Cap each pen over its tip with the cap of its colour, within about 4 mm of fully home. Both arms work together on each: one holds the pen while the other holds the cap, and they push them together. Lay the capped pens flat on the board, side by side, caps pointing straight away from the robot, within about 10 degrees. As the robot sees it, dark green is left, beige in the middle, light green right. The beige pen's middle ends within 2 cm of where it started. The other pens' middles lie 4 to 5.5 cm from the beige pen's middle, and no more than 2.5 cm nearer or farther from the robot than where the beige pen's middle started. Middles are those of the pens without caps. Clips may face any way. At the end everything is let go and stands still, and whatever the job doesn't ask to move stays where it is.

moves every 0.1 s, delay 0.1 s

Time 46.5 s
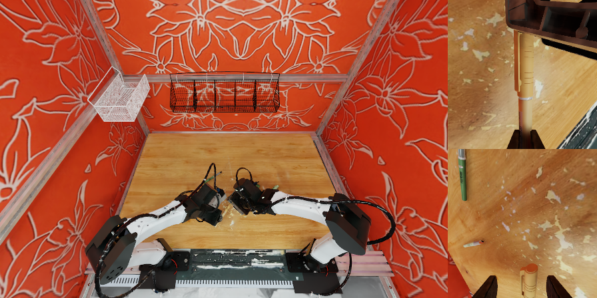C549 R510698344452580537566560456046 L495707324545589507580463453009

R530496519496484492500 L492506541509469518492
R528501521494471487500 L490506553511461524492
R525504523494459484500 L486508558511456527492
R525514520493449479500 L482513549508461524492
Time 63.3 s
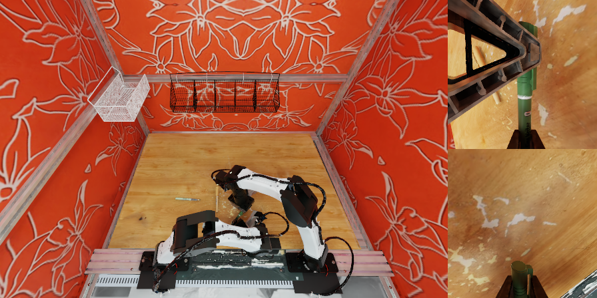C549 R521706335522597488574475437016 L511708321467564569555573459009

R501499499499497500490
R501499499499497500531
R501499499499497500531
R501499500499498500524
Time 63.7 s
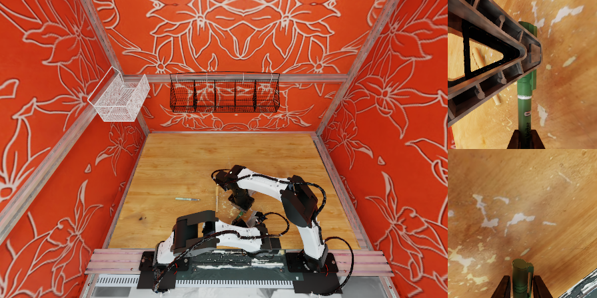C549 R521706334522597486576474441045 L512709321468564569554573458009

L498497500
R500499502 L497496500
R499500502502503500500 L497496500
R501498505502503500500 L498496499
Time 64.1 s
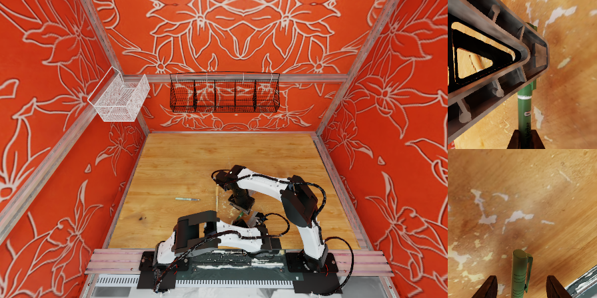C549 R522706334522596486577474442045 L512709321468564569554573458009

R503496508502503500500 L498496499
R507492515 L498496500
R511487521 L499496500
R517483528 L500497500
